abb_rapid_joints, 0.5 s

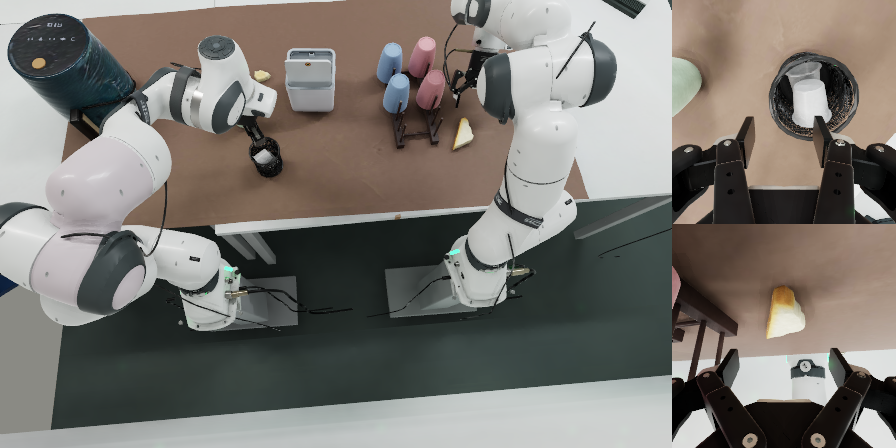R joints 22 23 -31 -109 13 83 -2, 411 -421 78, -69 16 -71, -23 -97 0, 87. L joints -19 -28 -15 -150 -7 124 39, 338 217 146, 2 1 -100, -89 -45 -2, 50. Camera -221 28 1098, 29 -2 -96, -8 -100 -1
T_ROB_R: MoveAbsJ [21.8,23.5,-31.3,-108.7,13.5,83.2,-2.1], vmax, fine, tool0;
T_ROB_R: g_MoveTo 87.1;
T_ROB_L: MoveAbsJ [-18.8,-28.2,-14.9,-150.3,-7.4,124.3,38.9], vmax, fine, tool0;
T_ROB_L: g_MoveTo 49.6;

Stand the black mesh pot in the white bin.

T_ROB_R: g_MoveTo 87.6;
T_ROB_L: MoveAbsJ [-18.5,-24.6,-14.0,-148.0,-6.9,124.4,41.8], vmax, fine, tool0;
T_ROB_L: g_MoveTo 49.8;
